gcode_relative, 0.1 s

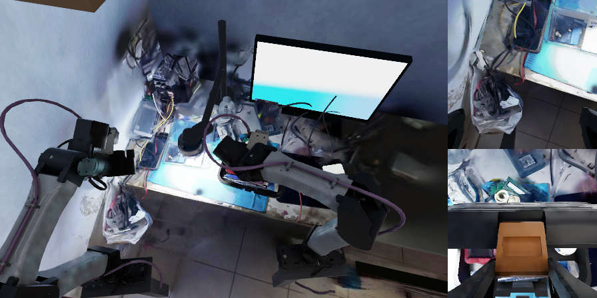R 285 -155 189, 62 -26 -74, -38 -93 1, 38. L 257 257 262, 48 -2 -88, 0 -100 2, 89. Camera -136 -35 937, 53 -3 -85, -8 -100 -2

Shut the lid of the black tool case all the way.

T1 G91 G1 X-11.7 Y4.8 Z-13.4 A-0.4 B-1.1 C0.0 S34.9
T2 G91 G1 X0.0 Y0.0 Z0.0 A0.0 B0.0 C0.0 S89.6
